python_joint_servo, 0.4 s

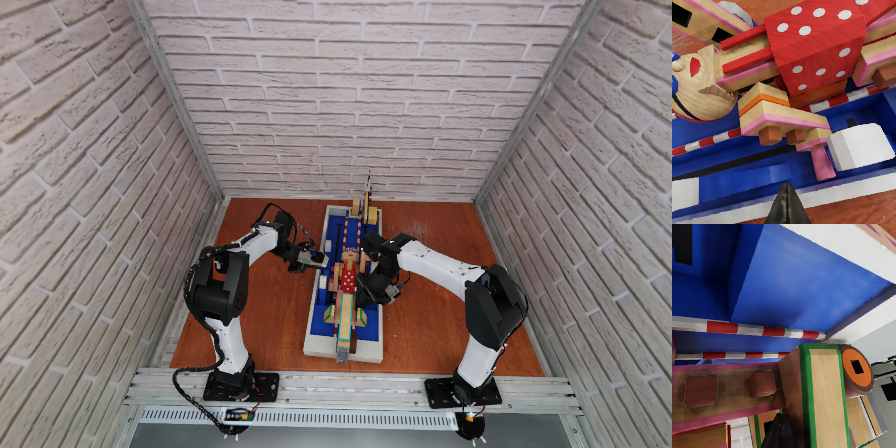R joints 35 105 79 -65 -39 108, 192 -16 122, -41 48 -77, -89 -42 20, 0. L joints -12 108 75 -48 48 98, 335 109 100, -6 -74 -67, -93 29 -24, 0. Camera -118 50 890, 63 1 -78, 2 -100 1
right.servo_j([0.605, 1.826, 1.376, -1.131, -0.673, 1.878])
right.gripper.move(0.000)
left.servo_j([-0.207, 1.890, 1.301, -0.835, 0.830, 1.715])
left.gripper.move(0.000)

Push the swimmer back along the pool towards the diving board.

right.servo_j([0.655, 1.768, 1.364, -1.173, -0.610, 1.884])
